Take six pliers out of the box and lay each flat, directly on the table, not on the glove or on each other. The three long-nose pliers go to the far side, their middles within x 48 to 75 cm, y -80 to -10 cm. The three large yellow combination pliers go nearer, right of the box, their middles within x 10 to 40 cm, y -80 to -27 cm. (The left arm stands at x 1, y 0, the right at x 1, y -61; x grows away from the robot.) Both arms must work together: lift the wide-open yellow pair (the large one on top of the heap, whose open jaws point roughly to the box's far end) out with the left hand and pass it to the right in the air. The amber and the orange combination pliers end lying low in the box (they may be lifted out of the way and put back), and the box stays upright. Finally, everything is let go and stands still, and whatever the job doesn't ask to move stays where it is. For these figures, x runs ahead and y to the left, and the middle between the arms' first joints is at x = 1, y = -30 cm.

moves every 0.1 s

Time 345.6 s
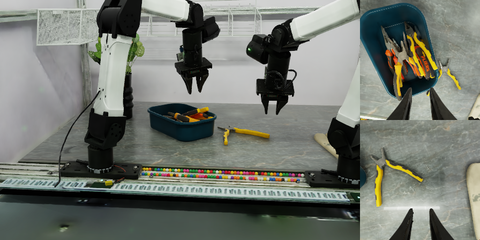C517 R568573520503590543599502489027 L511562542504596529593486534031

R516495491497498498500 L475516493494493515500
R517494491497498498500 L474517493494493516500
R515495491497499498500 L475516493494494516500
R512497490497499498500 L475515493495495515500
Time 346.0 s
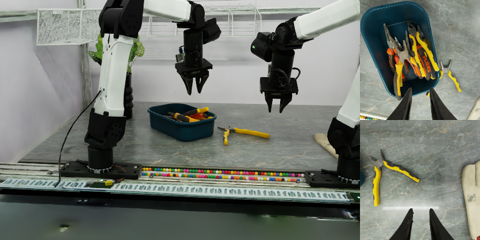C517 R571572520503590543599501490027 L510562542502596527592487538031

R509498490497499498500 L475514493495496514500
R509498490497499499500 L475514493496497514500
R508498491497499499500 L475514493496497514500
R508498491497499499500 L477514493496498513500
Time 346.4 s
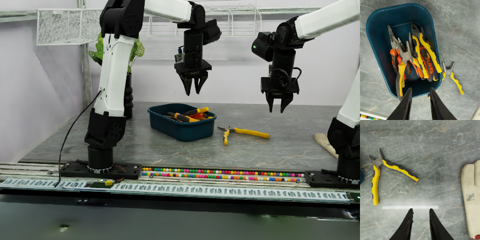C517 R571572519503591542600501490027 L508563541498596527591491540031

R507499492497499499500 L481512493495498511500
R505500494 L485509493496499508500
R503501497 L490505495497499505500
L495502497
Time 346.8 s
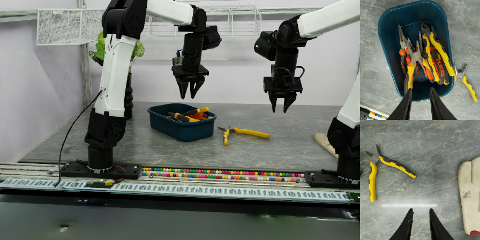C517 R573572518504592540600500491027 L505566540489597523591500541031

hold
hold
hold
hold
L507505504500493501500
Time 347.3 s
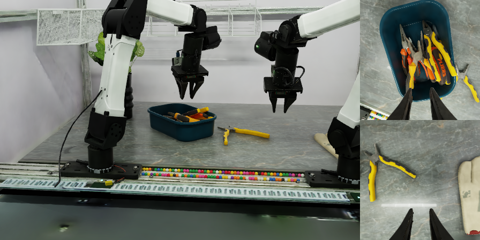C517 R573572518504592540600500491027 L504566539488597523591501541031

L512510508500485502500
L516513513500479504500
L519511514502476504500
L516507511502478504500
